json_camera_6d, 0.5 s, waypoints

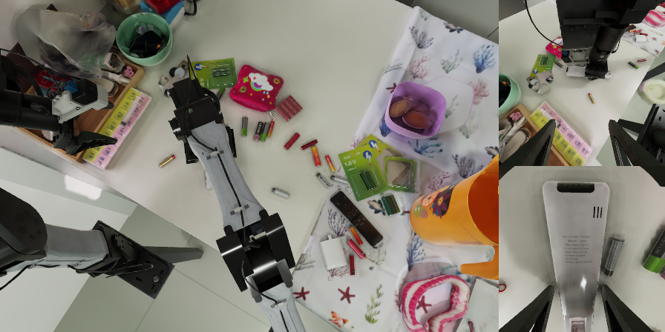R -89 -33 781, 0 19 98, 99 -13 3, 67. L -274 -83 621, 71 6 70, 18 95 -27, 73. Camera 758, 0 -26 -97
{"right": {"position": [-0.089, -0.033, 0.781], "rotation": [-0.130, -0.973, 0.188, 0.991, -0.127, 0.030], "gripper": 0.067}, "left": {"position": [-0.274, -0.083, 0.621], "rotation": [0.678, -0.319, -0.663, 0.183, 0.946, -0.268], "gripper": 0.073}}

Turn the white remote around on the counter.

{"right": {"position": [-0.089, -0.033, 0.781], "rotation": [-0.130, -0.973, 0.188, 0.991, -0.127, 0.030], "gripper": 0.024}, "left": {"position": [-0.273, -0.083, 0.621], "rotation": [0.676, -0.320, -0.664, 0.184, 0.946, -0.269], "gripper": 0.072}}
